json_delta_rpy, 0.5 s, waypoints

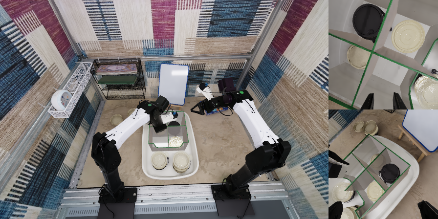R 367 -142 303, 34 68 -65, 68 -65 -32, 92. L 312 62 190, 20 -19 -96, -92 -37 -12, 26. Camera -138 43 891, 64 0 -77, -3 -100 -2

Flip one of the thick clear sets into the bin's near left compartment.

{"right": {"position": {"x": 0.1, "y": 0.0, "z": 0.0}, "rotation": {"roll": 0.0, "pitch": 0.1, "yaw": 0.0}, "grip": 1.00}, "left": {"position": {"x": -129.4, "y": -42.8, "z": 10.1}, "rotation": {"roll": -13.1, "pitch": -1.1, "yaw": 41.6}}}
